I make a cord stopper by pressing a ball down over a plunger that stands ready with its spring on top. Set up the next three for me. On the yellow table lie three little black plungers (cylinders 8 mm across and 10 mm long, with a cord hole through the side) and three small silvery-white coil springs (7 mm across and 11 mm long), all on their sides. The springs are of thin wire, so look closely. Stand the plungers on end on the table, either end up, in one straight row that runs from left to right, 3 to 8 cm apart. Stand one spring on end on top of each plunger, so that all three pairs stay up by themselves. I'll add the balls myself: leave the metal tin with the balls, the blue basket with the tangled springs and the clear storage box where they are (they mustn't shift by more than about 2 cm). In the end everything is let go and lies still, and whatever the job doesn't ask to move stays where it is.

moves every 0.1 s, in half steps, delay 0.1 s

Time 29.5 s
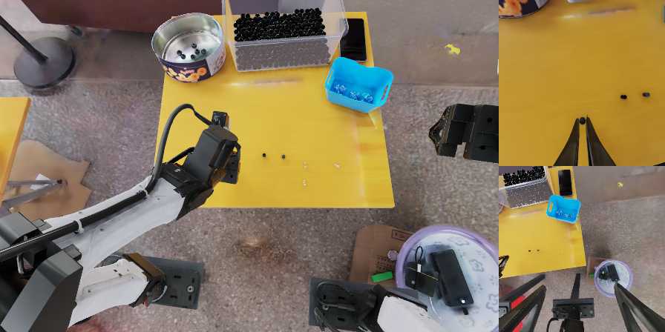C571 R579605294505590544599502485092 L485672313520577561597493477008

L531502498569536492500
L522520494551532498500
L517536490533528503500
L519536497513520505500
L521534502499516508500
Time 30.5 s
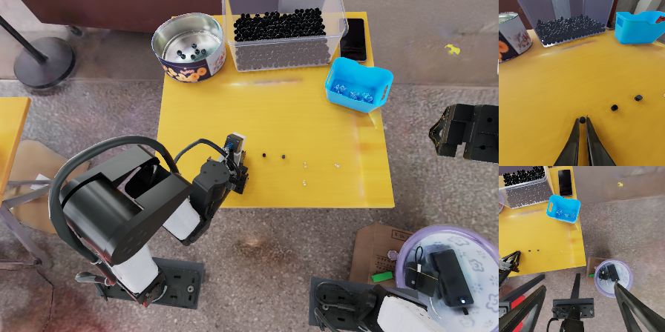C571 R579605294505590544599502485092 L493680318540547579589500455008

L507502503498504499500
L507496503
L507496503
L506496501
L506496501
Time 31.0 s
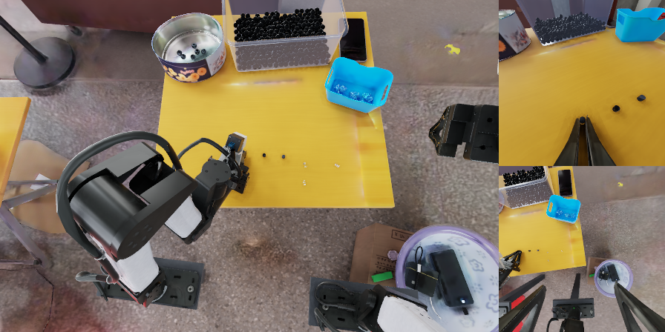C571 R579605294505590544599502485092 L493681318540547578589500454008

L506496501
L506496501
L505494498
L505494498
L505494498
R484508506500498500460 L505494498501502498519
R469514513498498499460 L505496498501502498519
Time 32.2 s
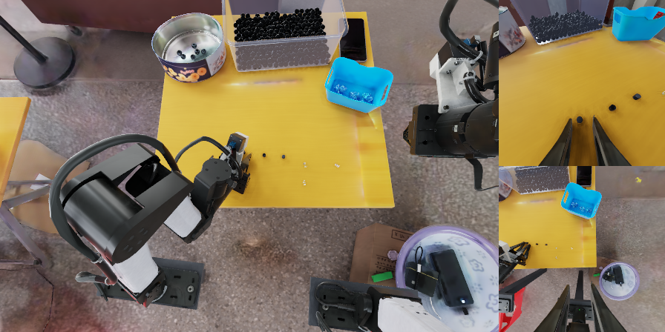C571 R562616300497594535600503500025 L493681317541551576588500452026

R430600527471480496500 L436406497499492502500
R432602523472478495500 L426388501497492501500
R432604521472476495500 L429388504492494503500
R436604518473476493500 L432392512488496503500
R438606519473474491500 L437382525491498501500
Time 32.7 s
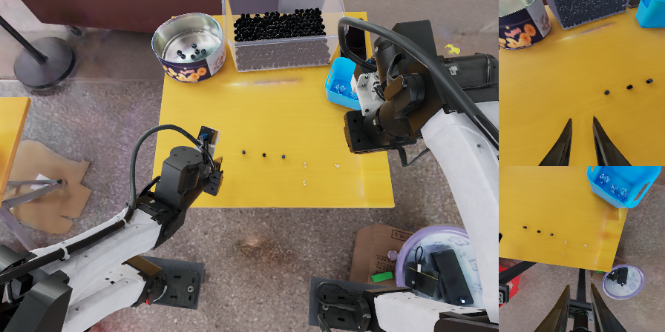C571 R547637306494599515599503517025 L473668312527569567593501462026

R441608516472472490500 L434388526490498502500
R444608515471470487500 L432400523486500503500
R448610515469470487500 L433408524482500506500
R451608518471472486500 L436414527482500507500
R464590524475480487500 L455434529489502506500
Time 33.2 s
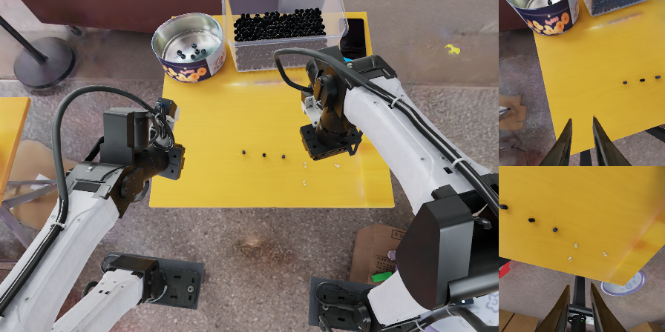C571 R535662307500599489594504533025 L455653311517585550596498471026

R475576524477488488500 L469452528494502504500
R487550521483492488500 L487468521
R493532512485494489500 L498476521506504501500
R494512508494494493500 L503478519509504499500
R493502510500496496500 L503480519509504499500
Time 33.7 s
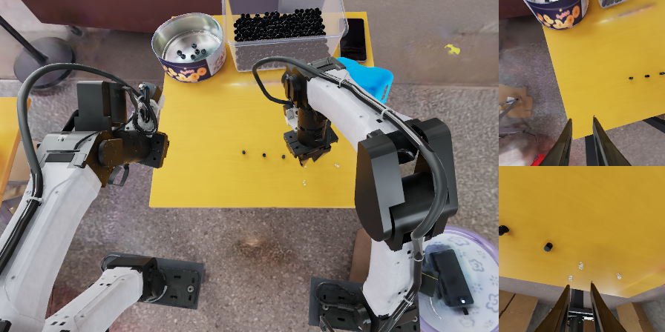C571 R532674309506597475593503536025 L451649312515588545596499471026

R494498508 L503480519507502499500
R494500508 L503480519507502499500
R495502507 L502484516507502499500
R496502505 L501492509
R497500503 L499494506
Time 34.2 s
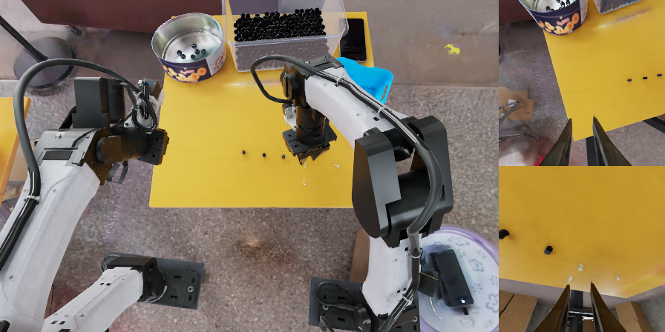C571 R532674310507597475593502537025 L451647314516587546595499469026

L499496506
L500496504
L500496504
L499498502
hold
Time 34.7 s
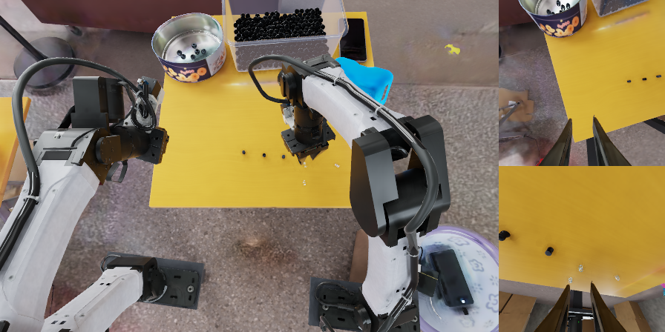C571 R532673311508597476593501537025 L451647314516586548595499469026

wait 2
R500508500496500500500
R499514502490500498500
R499522502484500496500
R499528502483500495500
R499526502484500496500
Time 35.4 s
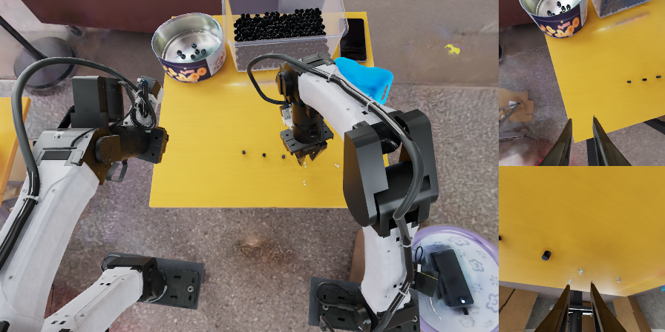C571 R532676310511594468593502537025 L451647314516586548595499469026

R501524503486498496500
R501518503491500496500
R501516503493498497500
R502510501494500498500
R500508500494500498500
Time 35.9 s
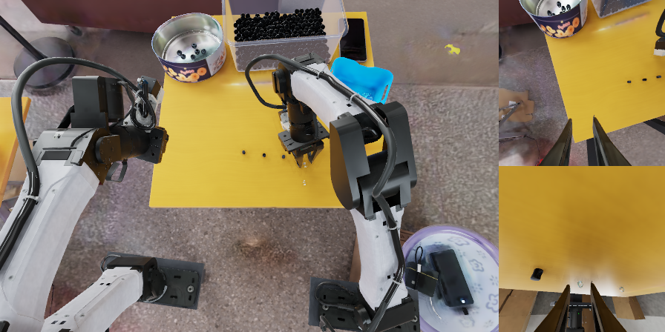C571 R532680311514591460593502537025 L451647314516586548595499469026

R500504500
hold
hold
hold
hold
R501502498500500500481
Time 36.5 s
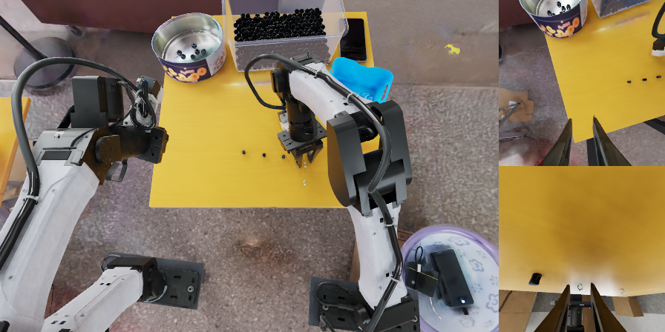C571 R532681311514590459593502537025 L451647314516586548595499469026

R501502498500500500481
R501502498500500500493
hold
R496486498
R494468498
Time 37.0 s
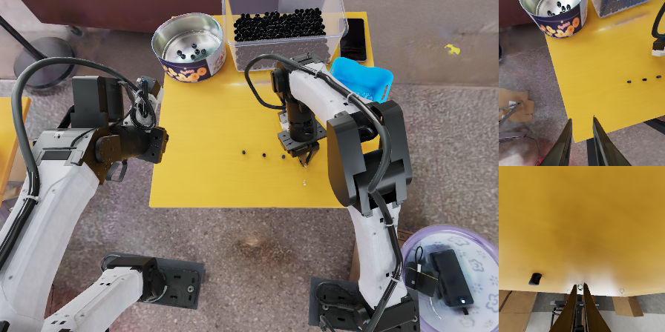C571 R532681311514590459593502537007 L451647314516586548595499469026

R476450501520500509500
R459438509544502519500
R451430503561506526500
R449428498568510529500
R450446490567512531500
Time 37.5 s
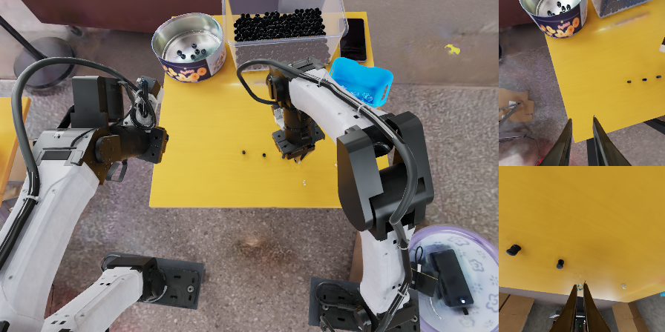C571 R526675313507598482592500539007 L451647314516586548595499469026

R451462481561514530500
R453474478559514529500
R454476480560516528500
R458480482561516526500
R463484484562518524500
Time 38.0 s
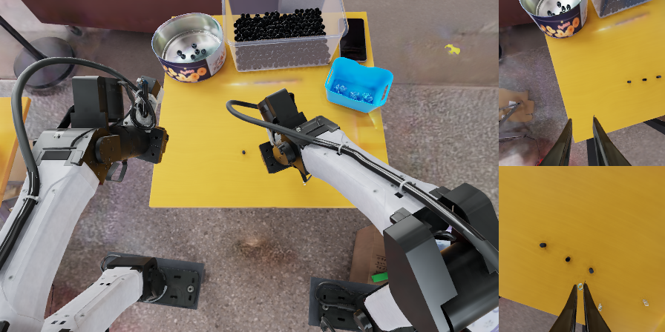C571 R512669313483591538593502536007 L451647314516586548595499469026

R472490488563520520500
R478496491564522518500
R487500495565524517500
R495506496565524517500
R507524499549524508500
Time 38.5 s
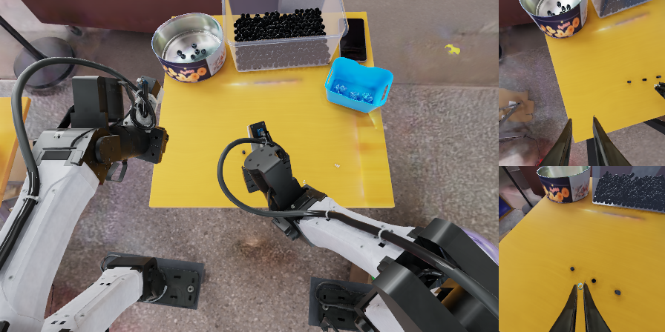C571 R500666314471558576595505532007 L451647314516586548595499469026

R519546497533522499500
R513540505516516494500
R504534510504510491500
R496518514501506494500
R485502520
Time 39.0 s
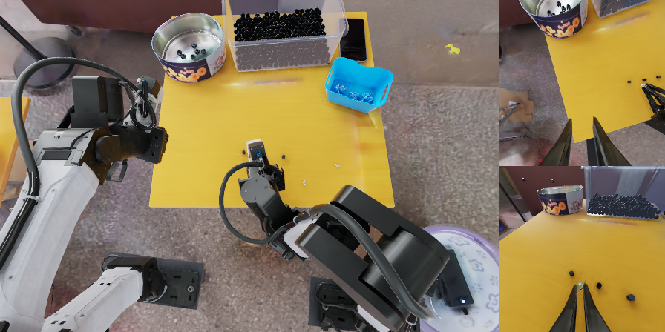C571 R500674314477544587597501525007 L451647314516586548595499469026

R487492516
R492490509
R495488507
R498488506
R498490506
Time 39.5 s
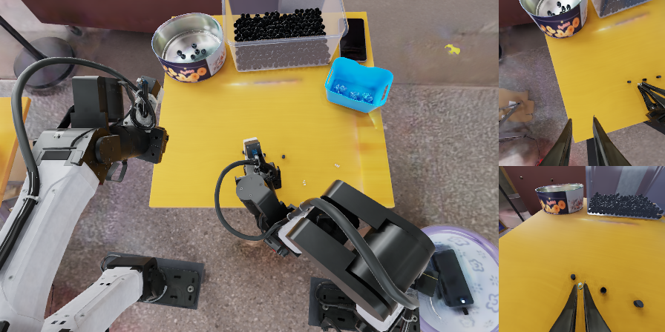C571 R498675315478543587597500524007 L451647314516586548595499469026

R498488506
R498490506
R498492506
R498492504
R499494502
hold
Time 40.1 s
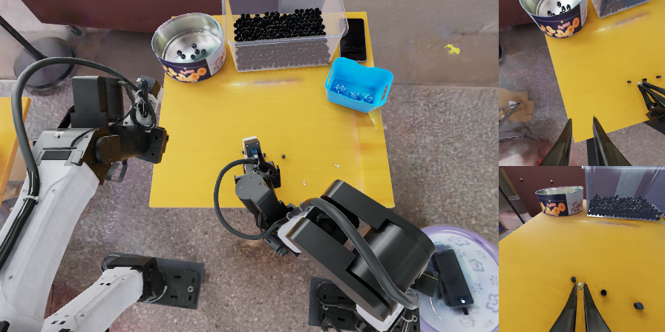C571 R498674316478542588597501524007 L451647314516586548595499469026

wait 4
R494498504
R491500507
R485502511
R482510512
R483518510
R486524507496498498500
R493528501495498496500
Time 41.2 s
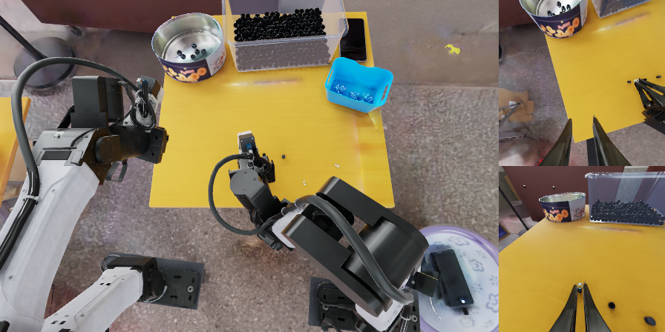C571 R494673319477540589597502524007 L451647314516586548595499469026

R497530497493498495500
R497526497495498496500
R498524495495498496500
R498522495
R498518495
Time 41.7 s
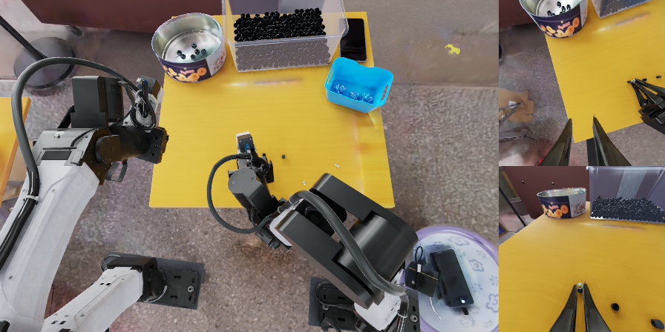C571 R494675319478541588597501524007 L451647314516586548595499469026

R499516497
R499516497
R500516496
R499516497
R499514497
R497508497
R497504497
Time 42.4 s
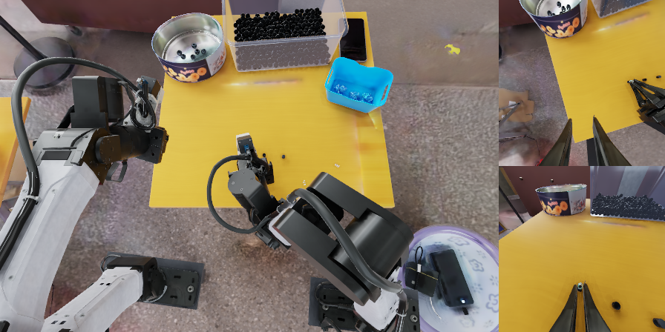C571 R494677319478543588597500524007 L451647314516586548595499469026

hold
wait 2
R498502499500500500519
R500502500500500500519
R500500500500500500510
hold
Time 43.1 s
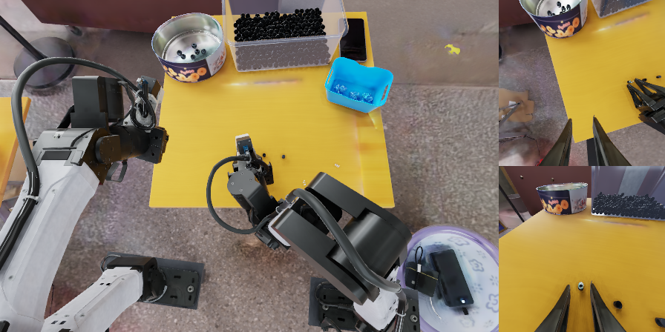C571 R494677319478543588597500524025 L451647314516586548595499469026

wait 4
R507482494
R512466488
R537444474487500499500
R560424460477500497500
R570426458461500499500
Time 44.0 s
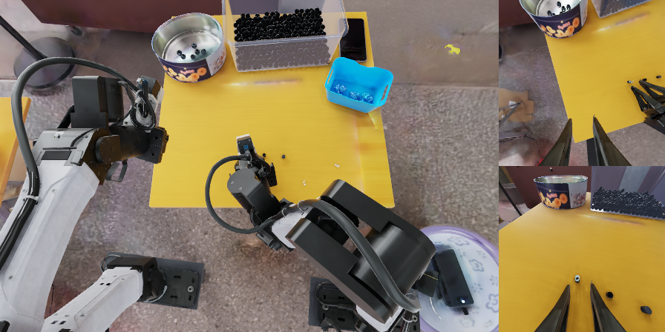C571 R498674314481553582596495526025 L451647314516586548595499469026

R571438467452502501500
R564454473445504503500
R549448482446502505500
R546454483443502506500
R547462481442502504500
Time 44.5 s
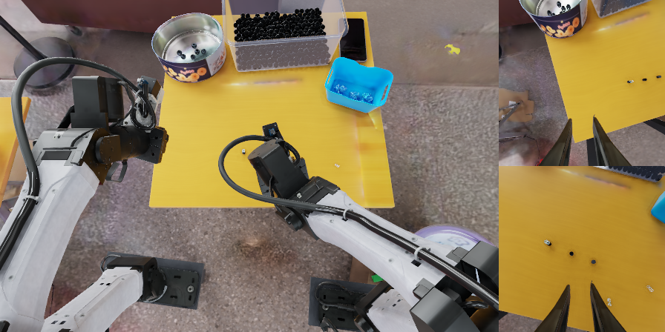C571 R517667305493587549597494524025 L451647314516586548595499469026

R545472482441500501500
R545484482438496498500
R544504484433496493500
R541512485431496493500
R526532496443496495500
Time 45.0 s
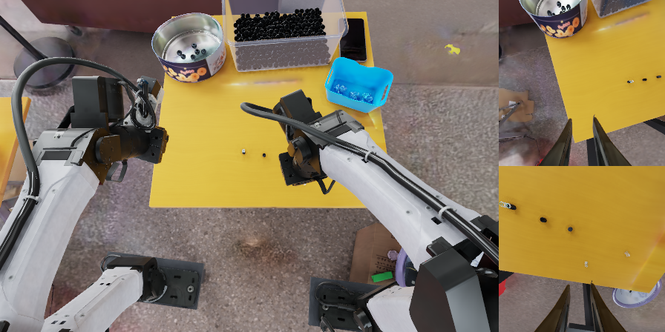C571 R529665299502600500597498523025 L451647314516586548595499469026

R514548502453496498500
R506544502466496499500
R502532501477498499500
R501514503488500502500
R503504503
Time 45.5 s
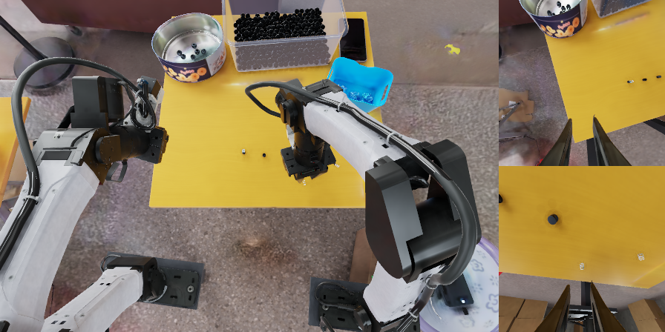C571 R530673299506597477597500525025 L451647314516586548595499469026

R504500502
R506500501
R507500499
R507502499
R504502500
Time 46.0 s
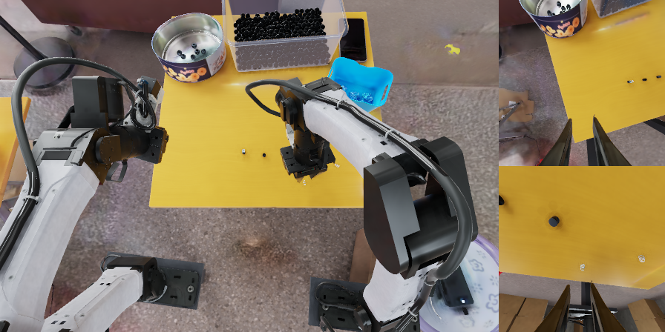C571 R530673299505597476597501525025 L451647314516586548595499469026

hold
hold
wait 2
R502508501494500498500
R502514501491500496500
R501524503484500496500
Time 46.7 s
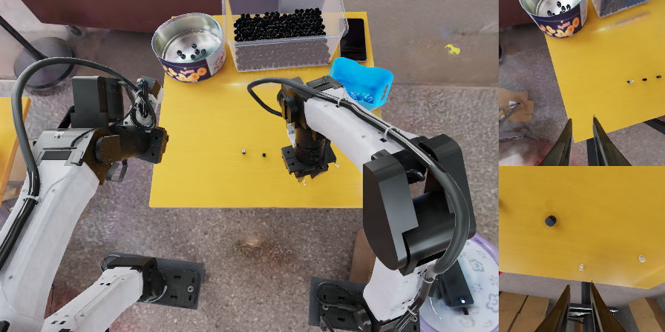C571 R531674299506596473597501524025 L451647314516586548595499469026

R500528500483500495500
R499528502484502496500
R500524500486502496500
R502518501488502497500
R502516501490500498500
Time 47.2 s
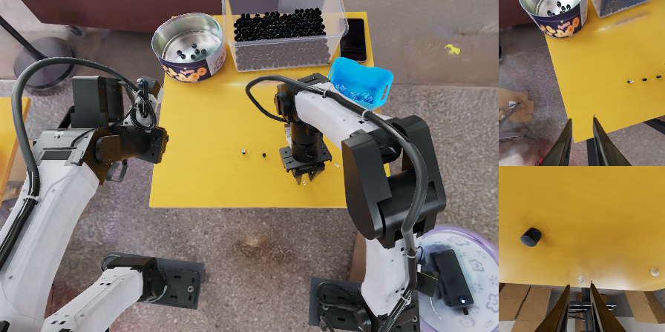C571 R531679299508592462597501524025 L451647314516586548595499469026

R500512500494500499500
R500510500494500499500
R501506498
R500504500
hold
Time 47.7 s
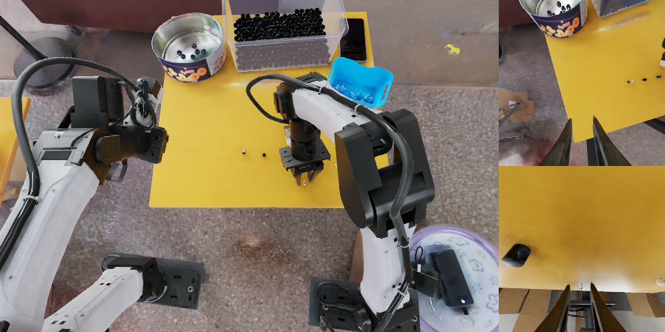C571 R531681299509590458597501523025 L451647314516586548595499469026

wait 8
R501502498
R500502500
hold
hold
hold
hold
hold
R500502500500500500481
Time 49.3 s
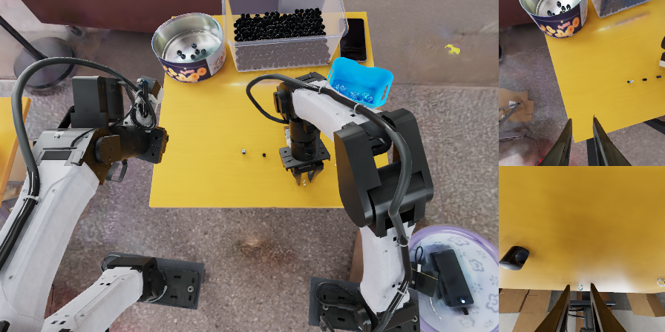C571 R531681299509590457597501523025 L451647314516586548595499469026

R500502500500500500481
R500502500500500500493
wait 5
R497484501
R496466500
R482446507524500506500
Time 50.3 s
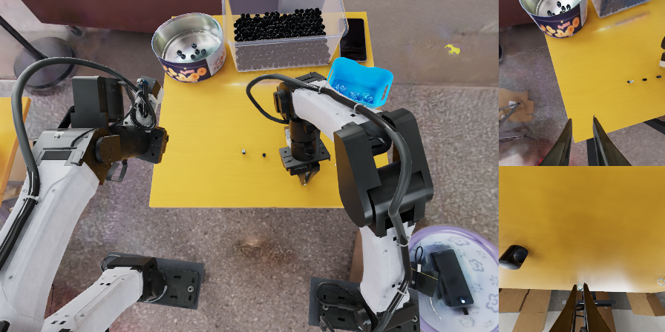C571 R531680298510589456597501523007 L451647314516586548595499469026

R470436515545502512500
R463428515565502517500
R460428507573504518500
R463446500572504515500
R470462494566506513500
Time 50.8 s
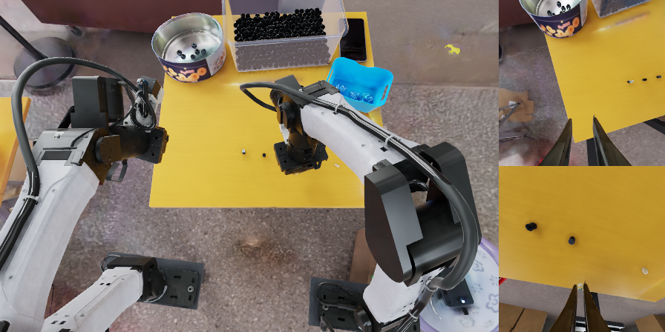C571 R523671304496600497597505526007 L451647314516586548595499469026

R474474495567508511500
R477478499567510511500
R480480500569512512500
R482484501569514512500
R487488501570514510500
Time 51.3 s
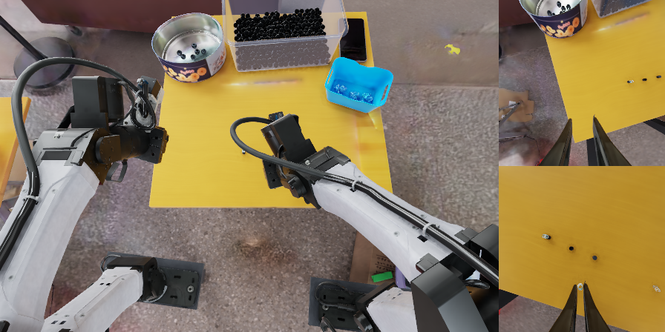C571 R513669307481586547596506528007 L451647314516586548595499469026

R490492502570514510500
R498496506570516510500
R502500505570516510500
R510518502553516503500
R519540497533516494500
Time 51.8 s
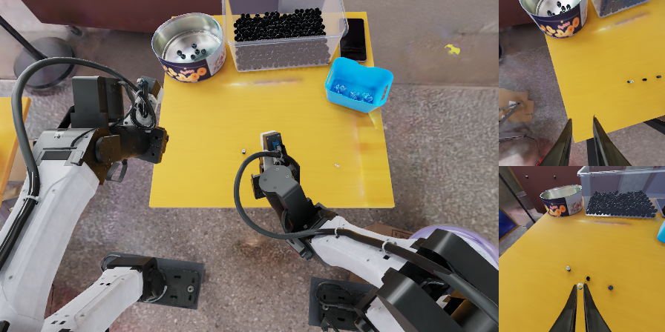C571 R505666311471544585596508528007 L451647314516586548595499469026

R519536506515512489500
R516530513505510489500
R512520514499506491500
R508510517500506496500
R505496515503506499500
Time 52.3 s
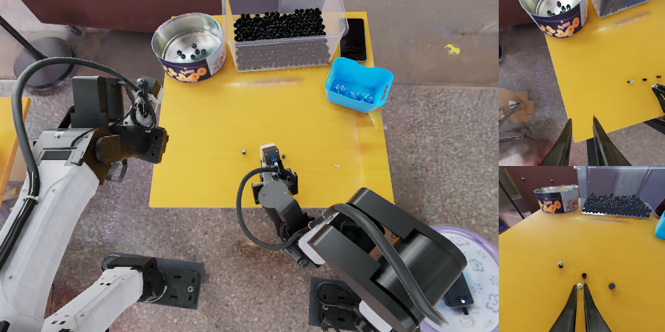C571 R507674311476543587597501526007 L451647314516586548595499469026

R503490512504504502500
R502488510504504502500
R502486510504504502500
R501486509504504502500
R501486509504504502500
R503488508
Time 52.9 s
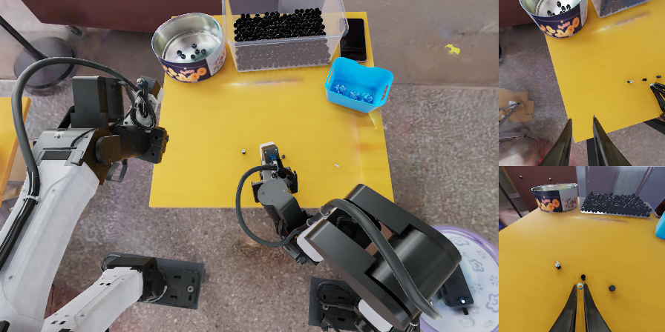C571 R507675312477543587597501525007 L451647314516586548595499469026

R504490506
R505490504
R501490503
R501492503
R499490502
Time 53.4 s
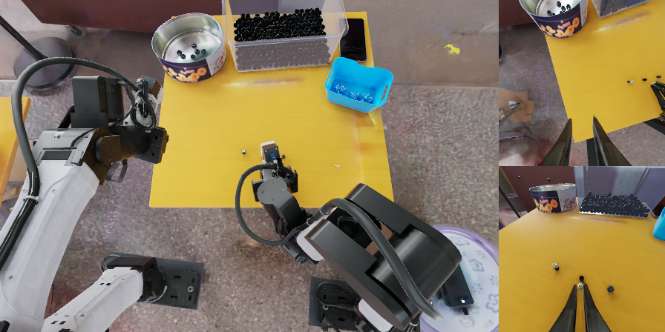C571 R507675313479543587597500524007 L451647314516586548595499469026

R497490501
R497492501
hold
hold
hold
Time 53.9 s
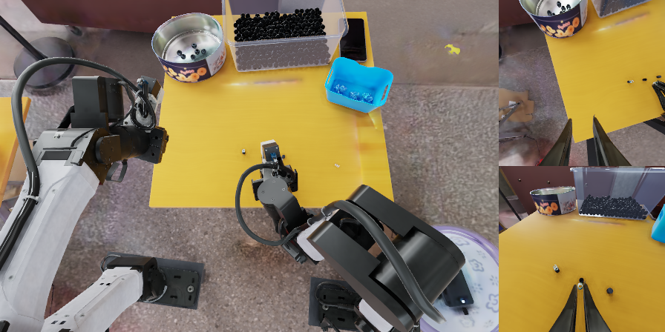C571 R507673313478542588597500524007 L451647314516586548595499469026

R498504504
R499506508
R499510513500502500500
R498516514
R498524514496502498500
R502528512495502496500
R504530506493502495500
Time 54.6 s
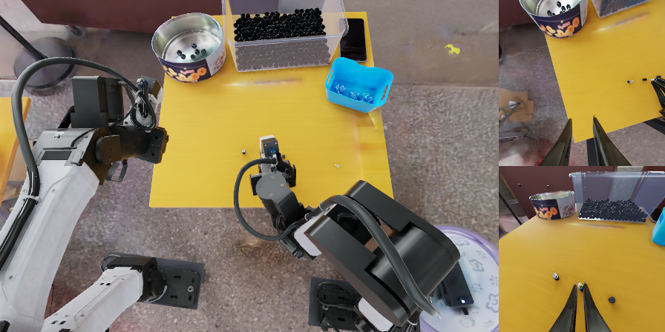C571 R506672317479540589598502522007 L451647314516586548595499469026

R504534500492500494500
R506536496492500494500
R506534496492500494500
R504532495493500495500
R504526495495500496500
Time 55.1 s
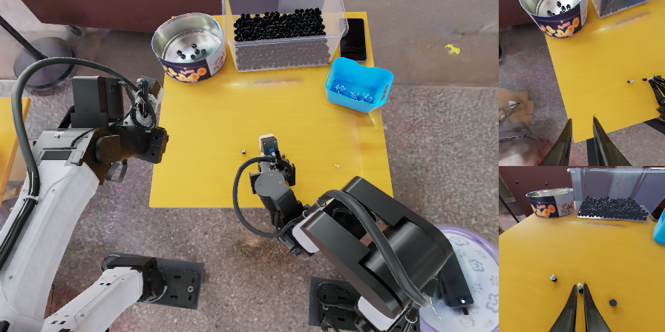C571 R506674317480542589598501522007 L451647314516586548595499469026

R504526495495500496500
R504522495495500496500
R504522495495500496500
R503518497
R501512498
